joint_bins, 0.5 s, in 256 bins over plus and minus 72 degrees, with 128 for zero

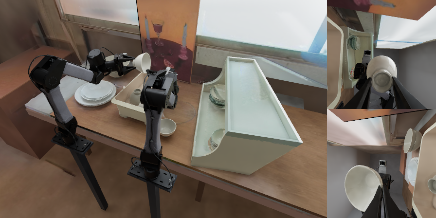R joints 8 105 48 78 -60 107, 396 -25 265, 34 92 19, 6 18 -98, 5. L joints -6 89 46 56 55 -105, 387 53 304, 47 -87 11, 1 14 99, 45. Camera -409 -481 850, 67 31 -68, 41 -91 -1

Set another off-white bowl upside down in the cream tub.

128 128 128 128 128 128 95 128 128 128 128 128 128 0
